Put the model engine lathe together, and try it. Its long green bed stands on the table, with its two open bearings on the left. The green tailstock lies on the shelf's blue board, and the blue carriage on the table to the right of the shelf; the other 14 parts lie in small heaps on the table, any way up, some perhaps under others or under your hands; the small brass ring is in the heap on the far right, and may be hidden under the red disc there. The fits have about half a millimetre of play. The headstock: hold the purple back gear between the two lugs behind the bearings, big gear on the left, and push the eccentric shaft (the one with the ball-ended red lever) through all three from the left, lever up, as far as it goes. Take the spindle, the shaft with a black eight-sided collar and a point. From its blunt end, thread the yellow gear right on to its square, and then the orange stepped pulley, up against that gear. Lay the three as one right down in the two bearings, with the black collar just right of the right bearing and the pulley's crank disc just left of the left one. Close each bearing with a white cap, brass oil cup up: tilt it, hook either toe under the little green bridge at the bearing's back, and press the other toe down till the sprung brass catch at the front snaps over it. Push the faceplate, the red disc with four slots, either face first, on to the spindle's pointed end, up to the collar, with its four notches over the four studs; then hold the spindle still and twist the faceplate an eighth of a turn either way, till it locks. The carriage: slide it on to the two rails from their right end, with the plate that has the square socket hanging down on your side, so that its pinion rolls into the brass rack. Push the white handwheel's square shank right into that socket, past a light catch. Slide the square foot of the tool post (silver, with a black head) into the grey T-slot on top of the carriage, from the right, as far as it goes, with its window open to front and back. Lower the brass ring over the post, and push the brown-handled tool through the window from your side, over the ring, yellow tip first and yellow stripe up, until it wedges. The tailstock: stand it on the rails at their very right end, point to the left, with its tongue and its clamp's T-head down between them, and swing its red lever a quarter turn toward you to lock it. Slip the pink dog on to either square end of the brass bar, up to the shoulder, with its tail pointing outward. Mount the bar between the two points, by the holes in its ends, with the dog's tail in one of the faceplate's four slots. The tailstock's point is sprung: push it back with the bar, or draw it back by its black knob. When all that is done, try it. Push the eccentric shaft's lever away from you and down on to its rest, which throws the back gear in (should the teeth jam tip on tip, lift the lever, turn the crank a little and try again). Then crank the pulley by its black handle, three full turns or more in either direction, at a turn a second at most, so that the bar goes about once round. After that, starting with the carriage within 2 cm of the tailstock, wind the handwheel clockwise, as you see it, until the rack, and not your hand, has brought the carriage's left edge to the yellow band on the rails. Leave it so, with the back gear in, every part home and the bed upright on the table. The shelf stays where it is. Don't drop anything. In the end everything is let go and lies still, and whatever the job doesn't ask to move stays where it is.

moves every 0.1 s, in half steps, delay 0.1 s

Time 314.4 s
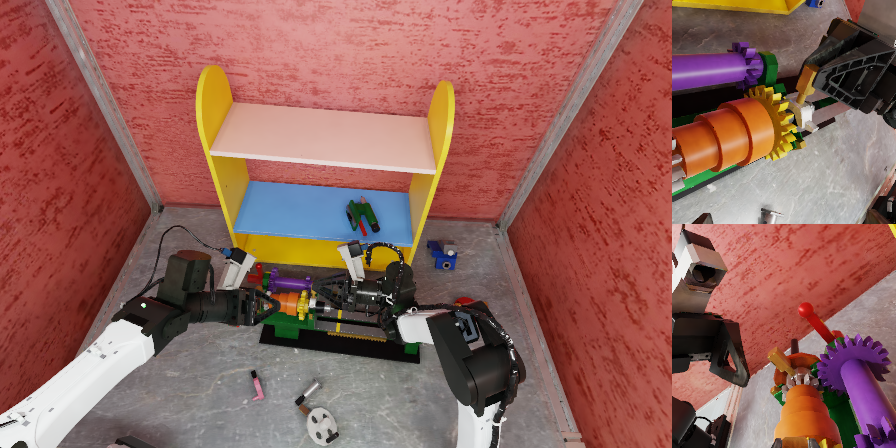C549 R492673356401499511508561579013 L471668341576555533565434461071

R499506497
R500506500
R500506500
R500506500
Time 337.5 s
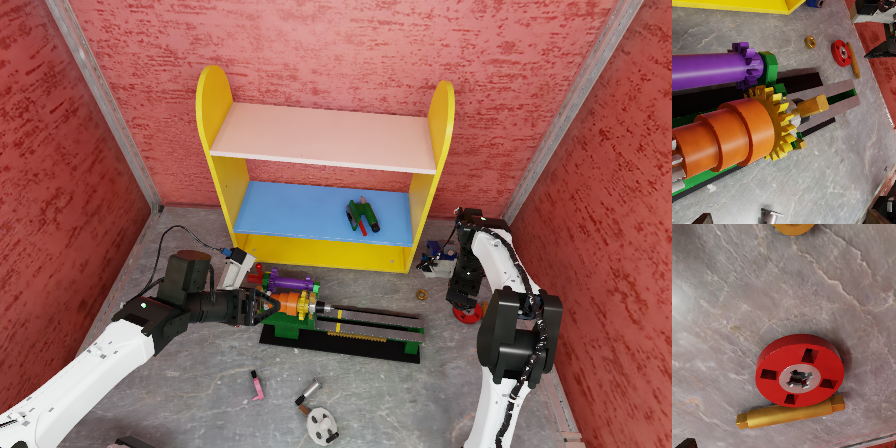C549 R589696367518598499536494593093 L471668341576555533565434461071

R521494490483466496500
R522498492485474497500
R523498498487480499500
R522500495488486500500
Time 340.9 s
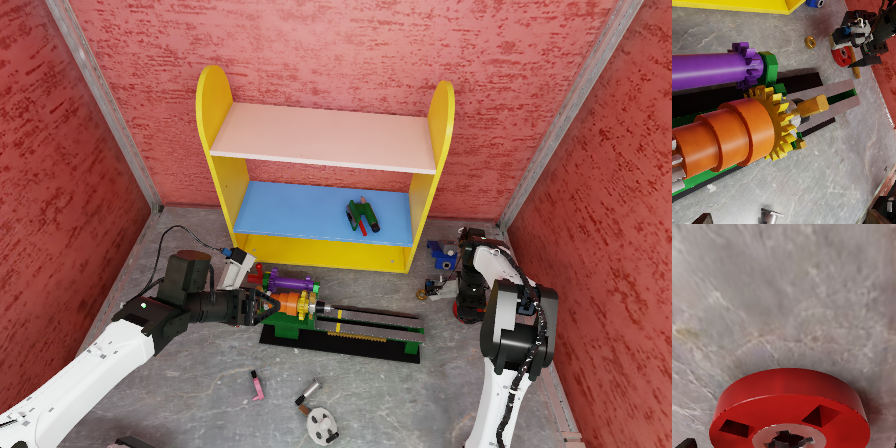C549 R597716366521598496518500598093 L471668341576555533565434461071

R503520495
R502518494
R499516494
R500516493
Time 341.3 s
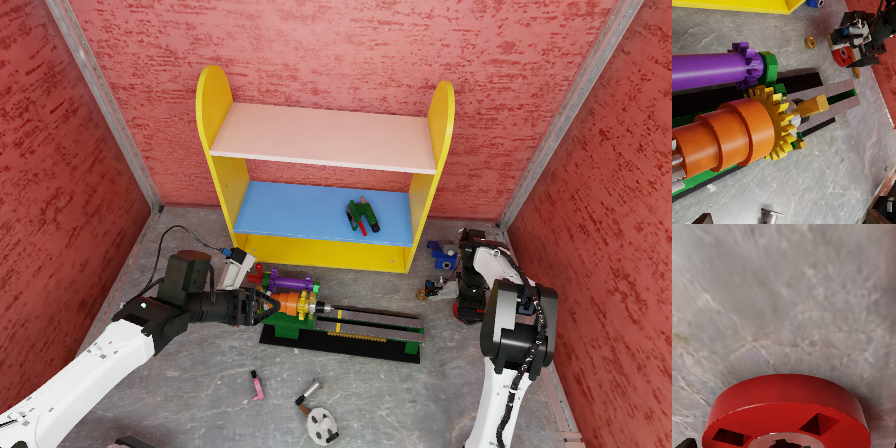C549 R598717366521598497518499598093 L471668341576555533565434461071

R500514493
R499512494
R500506500
hold
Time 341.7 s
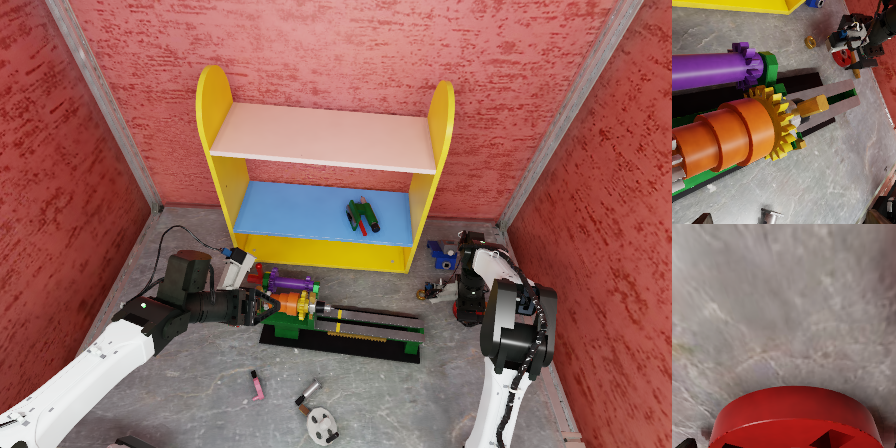C549 R598719365521598496518500598093 L471668341576555533565434461071

hold
hold
R499500497497500501460
R499500497497500501460
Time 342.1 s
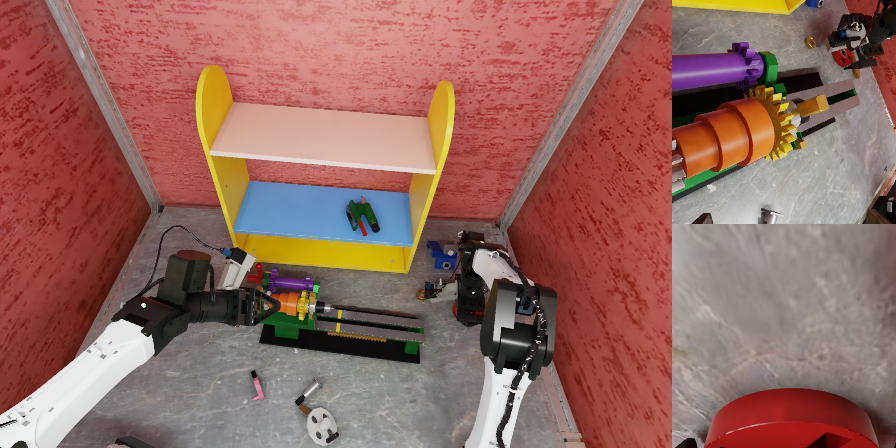C549 R598719365521598496518500598076 L471668341576555533565434461071

R499500497499500502460
R499500497499500502460
R499500497499500502460
hold
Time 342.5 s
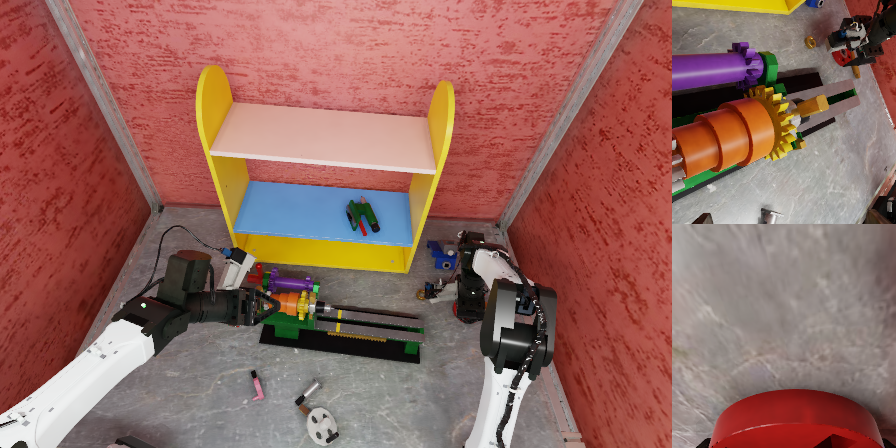C549 R598719365521598496518500598075 L471668341576555533565434461071

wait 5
R496490488494500501490 L485512512499486509500
R492482476487498501490 L469524523498474518500
R491460492495498504490 L474524514501468532500
R490440512506500506490 L487520499503468540500
R471428538525500513490 L502506497510468544500
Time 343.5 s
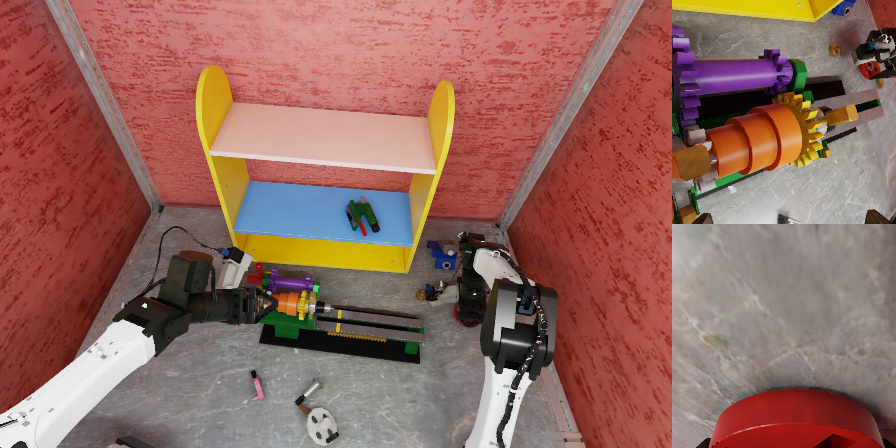C549 R597717363520598491518506598075 L469672342566564540575443467071

R452424552539498520490 L502486511516464546500
R430418536545498529490 L498478525521460542500
R416408524552500533490 L498482529521456542500
R430418520544500528490 L488498523514462533500
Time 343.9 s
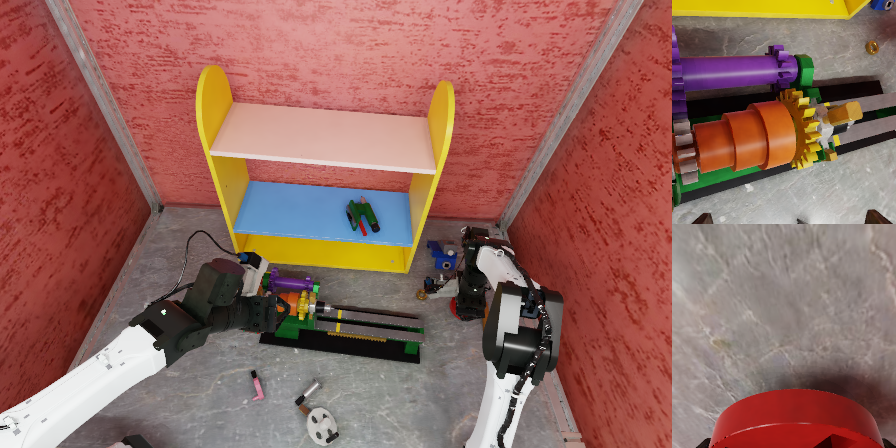C549 R591711364508600502518497598075 L474670342548571552588462470071

R427420525547502530490 L491506518514462533500
R422422529549504534490 L494504513519460534500
R413416525552506538490 L506506506523462538460
R408400532557506541490 L506510502526462541460
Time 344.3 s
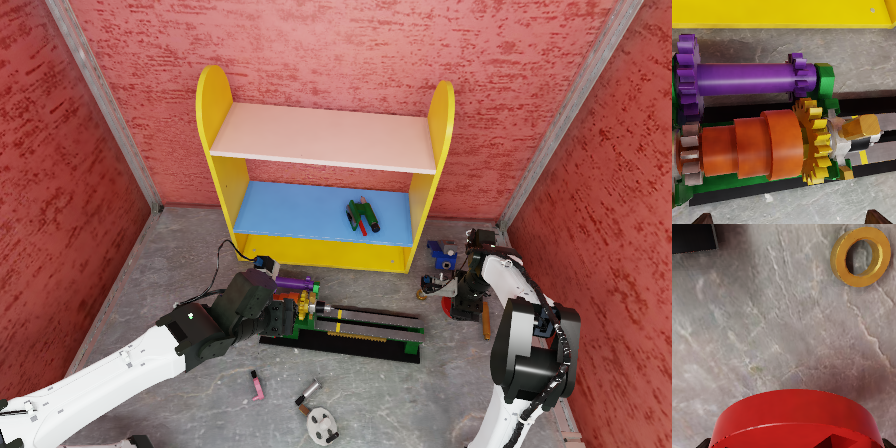C549 R583705361495599515522487597075 L478672341530574561595479478052

R412394541560506541490 L514518500522470536471
R414398542557506541490 L527522498516478531491
R426412541548504536490 L528516501511484524495
R419410541549500539490 L509504504509486515500
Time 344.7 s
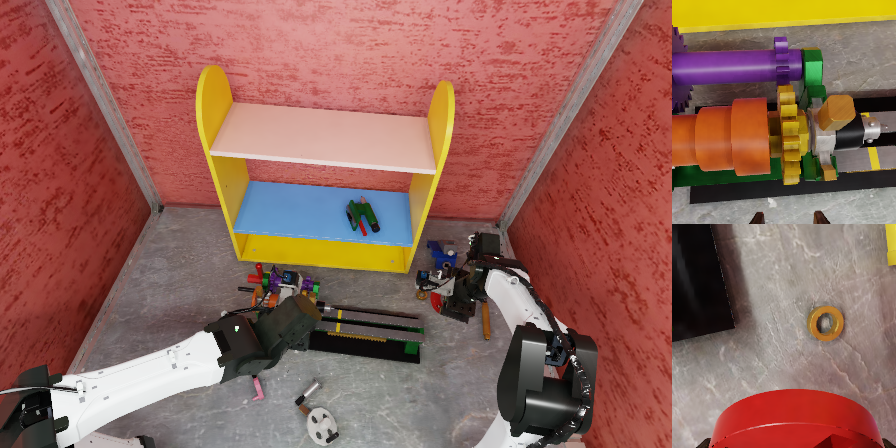C549 R573696362481592533529473592075 L486677339515573566598495483023

R411406538550498541490 L488494507509488508500
R423412534545498534490 L480488509508488505500
R414406535547494537490 L481488507507490504500
R406406535547492542490 L482488505506492506500
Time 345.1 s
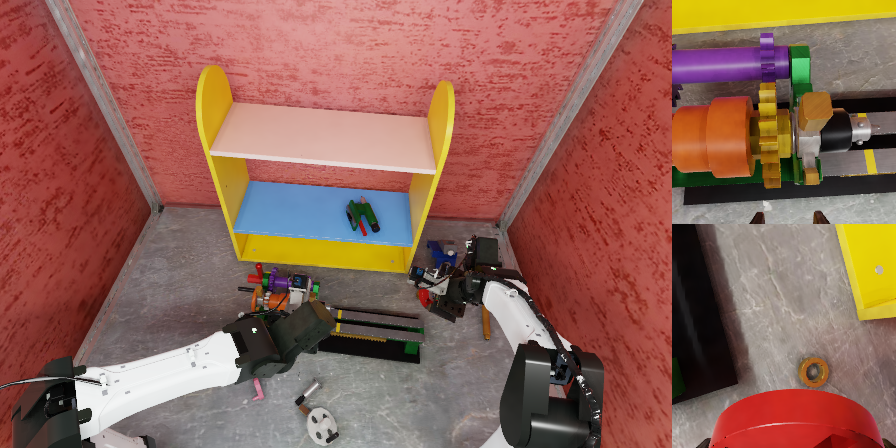C549 R564691363469584544534467588075 L487678339512572568599497485023

R417416530542490539490 L484488506506492506500
R407414526541486540490 L487490506504494505500
R400412526541482543490 L492490505
R408418522539482539490 L494496501
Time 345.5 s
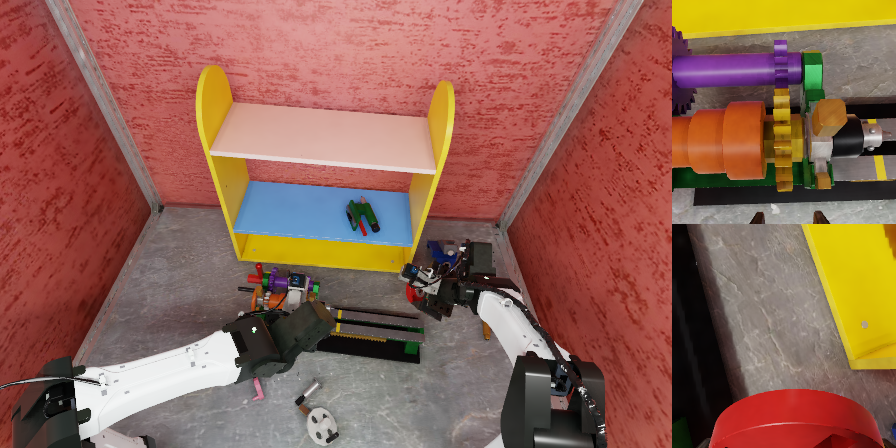C549 R554689364455575549537466586075 L485677340509571570599500487023

R401418517538478541490
R396418514537474545490
R409420513536476540490
R405422503534472543490
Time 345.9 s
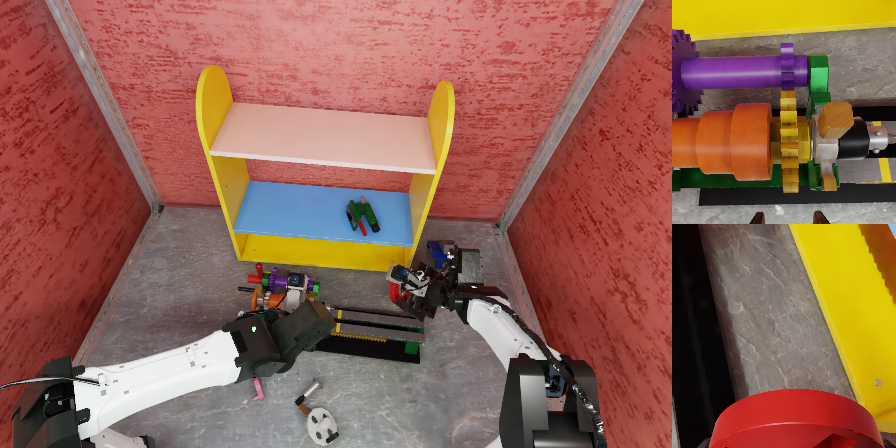C549 R542688363440564548535467587075 L484677340508571570599501488023

R401428496532468547490
R395430478527462551490
R396432462526456552490
R410428452529454552490
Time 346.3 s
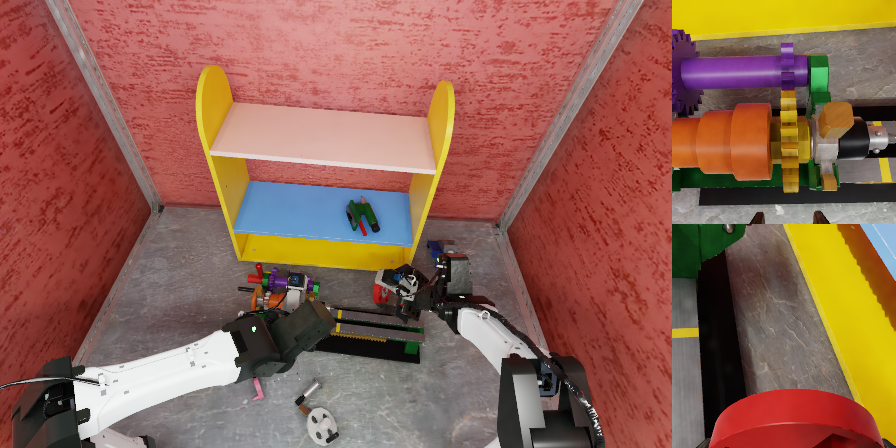C549 R530685360424549543531469590075 L484677340508571570599501488023

R421424442531454551490
R425424447542454546490
R426424452552456541490
R430448469544464531490
